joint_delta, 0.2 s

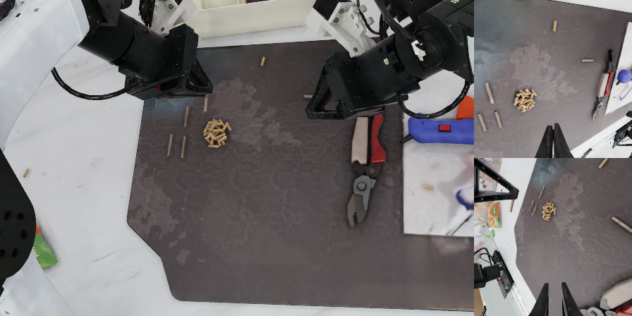R joints 34 115 89 -37 -37 16, 333 45 117, -4 70 -71, 45 -62 -64, 15. L joints -4 109 87 -62 28 -5, 374 198 109, 6 -47 -88, -3 -88 47, 3. Camera 10 11 719, 39 20 -90, 7 -98 -18

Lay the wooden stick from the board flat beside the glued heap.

R496560599367532353501 L513548552444358518497
